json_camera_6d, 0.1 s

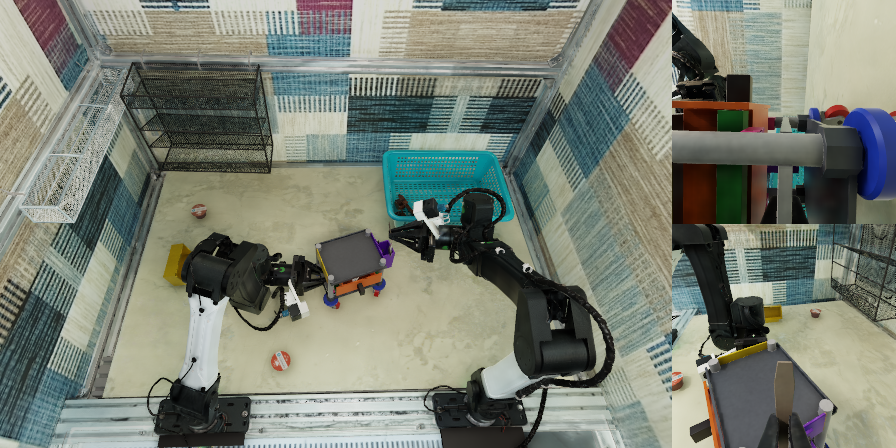R 133 23 914, -98 -6 18, 16 -78 60, 7. L -19 134 1009, 100 5 -2, -2 58 81, 6. Camera 982, 1 -57 -82
{"right": {"position": [0.133, 0.023, 0.914], "rotation": [-0.107, -0.620, -0.777, 0.156, -0.782, 0.603], "gripper": 0.007}, "left": {"position": [-0.019, 0.134, 1.009], "rotation": [-0.054, 0.811, -0.583, -0.017, 0.583, 0.812], "gripper": 0.006}}

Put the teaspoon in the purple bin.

{"right": {"position": [0.137, 0.008, 0.910], "rotation": [-0.012, -0.575, -0.818, 0.162, -0.809, 0.566], "gripper": 0.000}, "left": {"position": [-0.019, 0.134, 1.009], "rotation": [-0.054, 0.811, -0.582, -0.017, 0.582, 0.813], "gripper": 0.000}}
